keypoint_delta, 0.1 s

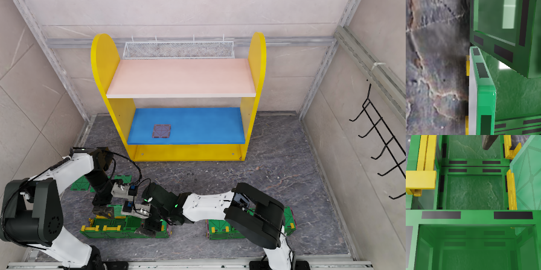R -230 810 280, -74 67 0, 0 0 100, 81. L -332 812 334, 16 96 -24, 1 -24 -97, 93. Camera 888, -1 77 64, 100 1 0

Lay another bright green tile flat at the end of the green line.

R500500500500500513500500487 L503499499504502501505499502
